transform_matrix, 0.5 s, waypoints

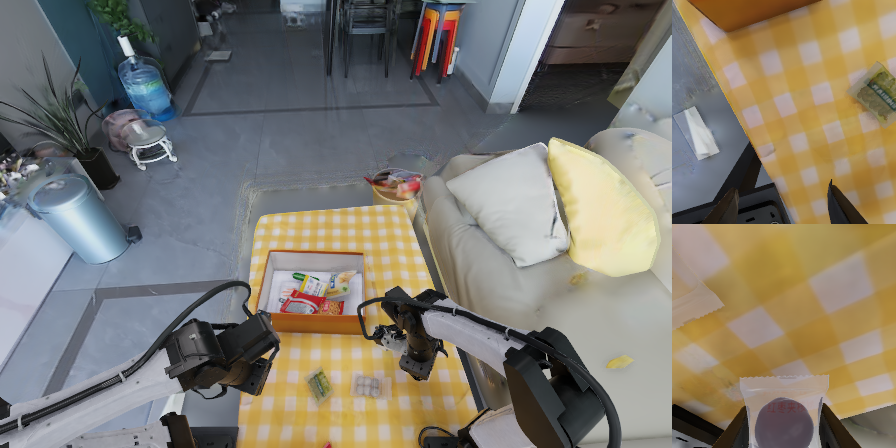R 169 -222 51, -10 -16 -98, 87 -48 -1, 41. L 130 160 143, 24 -8 -97, -33 -95 0, 55. Camera -104 -21 859, 68 0 -73, 0 -100 0
right matrix: 0.475 0.875 -0.095 0.169 0.860 -0.484 -0.159 -0.222 -0.185 -0.006 -0.983 0.051; gripper: 0.041
left matrix: 0.914 -0.325 0.243 0.130 -0.315 -0.946 -0.079 0.160 0.256 -0.005 -0.967 0.143; gripper: 0.055

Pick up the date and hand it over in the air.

right matrix: 0.478 0.875 -0.080 0.171 0.862 -0.484 -0.147 -0.220 -0.167 0.001 -0.986 0.070; gripper: 0.039
left matrix: 0.913 -0.326 0.244 0.130 -0.316 -0.945 -0.079 0.160 0.256 -0.005 -0.967 0.143
